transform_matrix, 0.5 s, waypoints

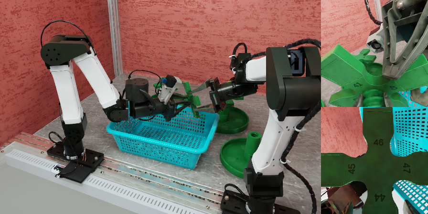R 213 -52 199, -11 90 -41, -18 -43 -89, 58. L 231 -14 178, 72 -69 -4, -68 -70 -22, 23. Camera -559 -265 618, 80 35 -49, 40 -92 -1
right matrix: 0.979 -0.177 -0.106 0.213 0.021 -0.427 0.904 -0.052 -0.205 -0.887 -0.414 0.199; gripper: 0.058
left matrix: -0.128 -0.678 0.724 0.231 -0.186 -0.700 -0.689 -0.014 0.974 -0.223 -0.036 0.178; gripper: 0.023

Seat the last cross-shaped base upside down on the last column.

right matrix: 0.977 -0.181 -0.108 0.213 0.020 -0.429 0.903 -0.052 -0.210 -0.885 -0.416 0.196; gripper: 0.000
left matrix: -0.128 -0.675 0.727 0.232 -0.186 -0.704 -0.686 -0.013 0.974 -0.223 -0.036 0.178; gripper: 0.000
